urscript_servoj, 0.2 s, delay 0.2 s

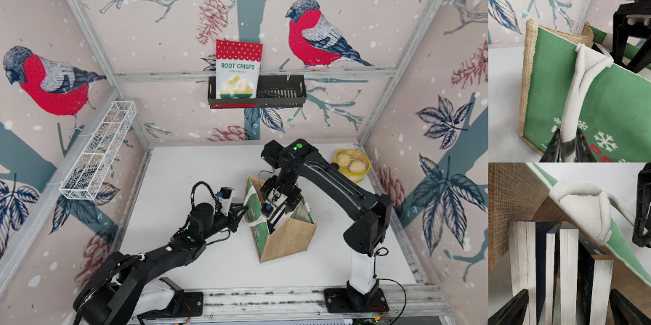R joints 40 111 116 -93 -11 -105, 261 -53 210, -12 16 -98, 59 80 6, 79. L joints -34 71 21 36 18 -13, 277 61 168, 60 -76 -25, -70 -65 31, 14. Camera -121 56 899, 64 0 -77, -2 -100 -2
servoj([0.6934, 1.9415, 2.0240, -1.6290, -0.1887, -1.8284]) # right
rq_move(38) # right
servoj([-0.5937, 1.2467, 0.3641, 0.6283, 0.3211, -0.2336]) # left
rq_move(216) # left

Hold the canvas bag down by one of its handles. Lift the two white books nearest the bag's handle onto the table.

servoj([0.6948, 1.9970, 1.9817, -1.5754, -0.1634, -1.8260]) # right
rq_move(148) # right
servoj([-0.5809, 1.2504, 0.3634, 0.6246, 0.3489, -0.2295]) # left
rq_move(227) # left
